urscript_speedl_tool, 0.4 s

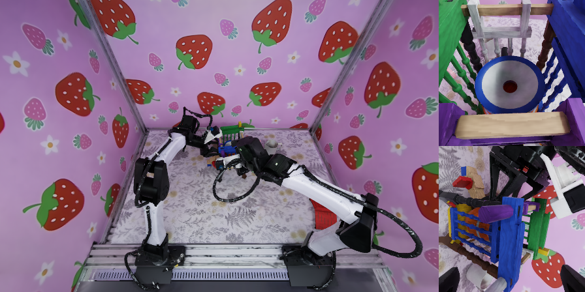R 66 589 454, -33 57 76, -18 -82 54, 93. L -8 680 556, 86 50 9, 10 1 -100, 65. Camera 882, -1 77 64, 100 1 0

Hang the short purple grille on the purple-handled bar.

speedl(in_tool([0.000, 0.000, 0.000, 0.00, 0.00, 0.00]), a=5) # right
rq_move(0) # right
speedl(in_tool([-0.001, -0.001, 0.003, 0.00, 0.03, 0.01]), a=5) # left
rq_move(38) # left
